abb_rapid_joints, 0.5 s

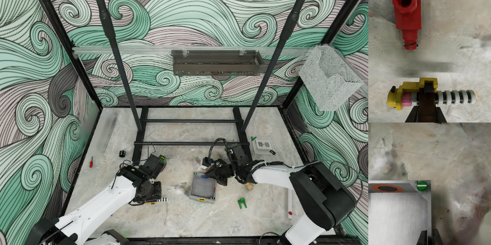R joints 30 101 44 -1 -32 -40, 286 -43 44, 15 70 -70, 98 -22 0, 4. L joints -30 72 44 -55 0 -35, 180 195 82, 9 -7 -99, 7 -99 8, 15. Camera -52 74 844, 63 -1 -78, -1 -100 1
T_ROB_R: MoveAbsJ [29.8,101.4,44.3,-0.8,-32.5,-39.6], vmax, fine, tool0;
T_ROB_R: g_MoveTo 3.9;
T_ROB_L: MoveAbsJ [-29.8,72.1,43.6,-55.4,0.4,-35.1], vmax, fine, tool0;
T_ROB_L: g_MoveTo 15.0;

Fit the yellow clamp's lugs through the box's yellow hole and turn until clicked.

T_ROB_R: MoveAbsJ [29.8,101.4,44.3,-0.8,-32.6,-39.6], vmax, fine, tool0;
T_ROB_R: g_MoveTo 0.0;
T_ROB_L: MoveAbsJ [-33.8,62.7,35.4,-43.8,8.2,-19.2], vmax, fine, tool0;
T_ROB_L: g_MoveTo 0.0;
